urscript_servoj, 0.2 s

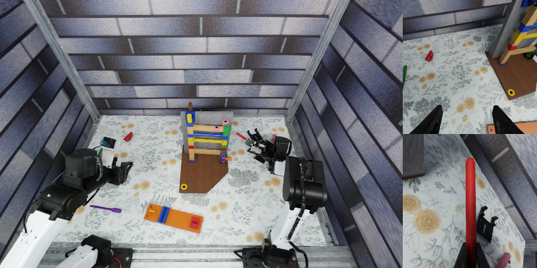R joints -11 107 50 26 -28 -62, 477 -321 69, 83 31 -47, 56 -54 63, 11. L joints -17 46 55 -43 1 1, 258 226 262, 79 -25 -57, -30 -95 0, 60. Camera -122 -53 875, 64 0 -77, 0 -100 0
servoj([-0.1990, 1.8750, 0.8684, 0.4596, -0.4865, -1.0816]) # right
rq_move(225) # right
servoj([-0.2891, 0.7964, 0.9537, -0.7535, 0.0101, 0.0125]) # left
rq_move(91) # left

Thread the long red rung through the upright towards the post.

servoj([-0.2661, 1.7977, 0.6382, 0.9303, -0.6396, -1.4175]) # right
rq_move(255) # right
rq_move(89) # left
